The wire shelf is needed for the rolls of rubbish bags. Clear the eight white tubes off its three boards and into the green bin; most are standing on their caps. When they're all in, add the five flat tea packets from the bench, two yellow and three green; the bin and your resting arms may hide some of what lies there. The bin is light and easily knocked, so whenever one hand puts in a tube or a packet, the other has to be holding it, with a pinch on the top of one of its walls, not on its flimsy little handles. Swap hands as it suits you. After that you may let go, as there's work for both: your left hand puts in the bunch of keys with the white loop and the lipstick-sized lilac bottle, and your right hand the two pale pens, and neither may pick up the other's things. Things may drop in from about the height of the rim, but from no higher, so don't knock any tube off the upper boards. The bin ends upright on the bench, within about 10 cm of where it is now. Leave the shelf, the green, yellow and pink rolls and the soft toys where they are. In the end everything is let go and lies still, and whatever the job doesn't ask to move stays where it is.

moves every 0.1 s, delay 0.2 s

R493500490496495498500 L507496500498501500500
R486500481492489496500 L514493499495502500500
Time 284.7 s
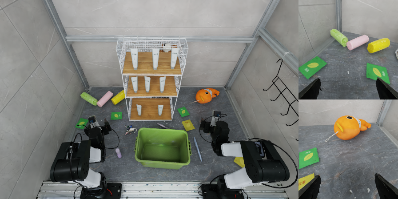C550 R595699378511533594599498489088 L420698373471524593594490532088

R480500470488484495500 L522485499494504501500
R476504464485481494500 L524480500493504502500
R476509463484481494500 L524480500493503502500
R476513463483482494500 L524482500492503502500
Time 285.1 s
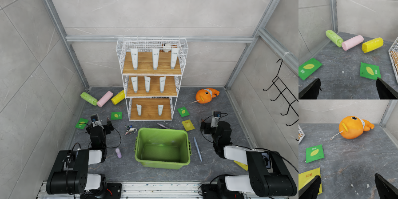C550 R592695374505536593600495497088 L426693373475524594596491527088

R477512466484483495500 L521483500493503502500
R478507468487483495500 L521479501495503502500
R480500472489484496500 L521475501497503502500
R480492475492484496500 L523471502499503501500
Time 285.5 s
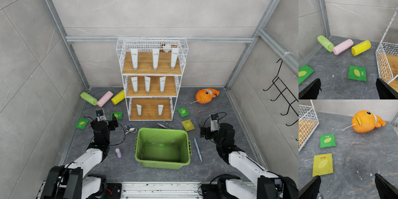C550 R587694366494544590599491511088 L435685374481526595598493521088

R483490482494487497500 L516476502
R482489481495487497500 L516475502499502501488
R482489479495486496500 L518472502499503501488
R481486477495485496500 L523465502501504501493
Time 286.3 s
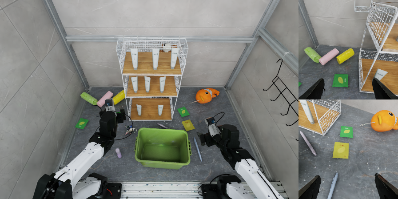C550 R577689353477555580592487536086 L452667377493524597600495508074

R485485481497488497500 L518470501501503501500
R485486480497487497491 L517474501500503502493
R485488478495487497491 L519478501498503503493
R483484476495485496495 L526471503499505502500
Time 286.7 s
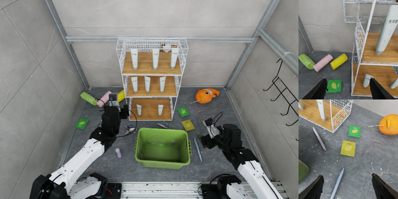C550 R574685348471558576588485545079 L459657378499521598600494502068

R486485481497488497500 L519476502500503502500
R486486480497488497491 L517476501500503502500
R485488478496487496491 L519477501499504503500
R483484476496486496500 L525469503499506503500
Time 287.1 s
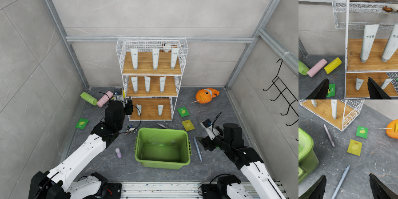C550 R570681343464562570581484556068 L467648378505521598600495496061

R487486482497489497500 L519475502500504503500
R488489481497489497492 L519477501500504503500
R487491479496489496492 L521478501499505503500
R483487477496487496500 L527471503499506503500
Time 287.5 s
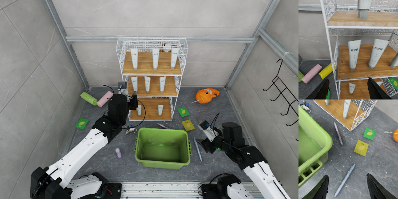C550 R565677338459565564574483565060 L475639379511519598599495490061

R488488482498490497500 L520475502500505503500
R490490483498491496500 L520476502500505503500
R489493482497491495500 L521477503499506503500
R485491479496488494500 L528471505500507503500
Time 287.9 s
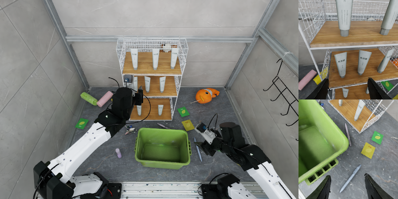C550 R560674332453567557566483574055 L483630381516519597599495484061

R489492485497492496500 L522476503500506502500
R489494484497491495500 L523477503500507503500
R486495481496490495500 L524476505500508503500
R483493478496488495500 L528472506500508502500
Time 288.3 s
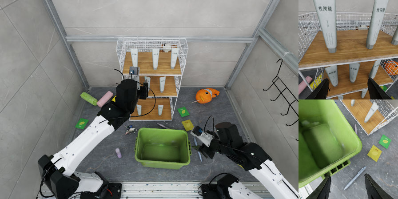C550 R555672327450571550555483581055 L490621383521517596598496480061

R480493476496487494500 L530470507501508502500
R478495474495486494500 L529470507501508502500
R481496477496488494500 L524476506501507502500
R482496478495489494500 L515488503500505502500
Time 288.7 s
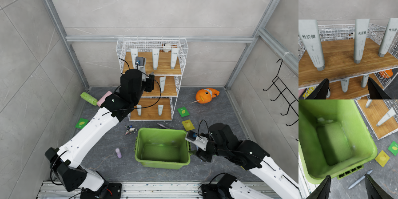C550 R547671320446575538540483590055 L498611386527515595596496473061

R483496478496489494500 L508499499499504503500
R483496478496489495500 L505503498498503503500
R490497485497493497500 L504502498499502502500
R493498488497495497500 L504500498
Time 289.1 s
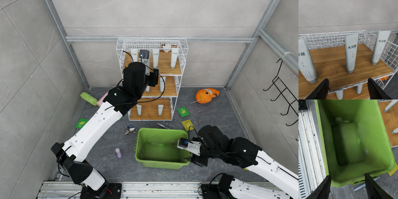C550 R539670313445580526524485596055 L502606387530514594595496470061

R493496489498495498500 L504499499
R491495488498494498500 L503499499
R492496490498495497500 L502499499
R494496491498496498500
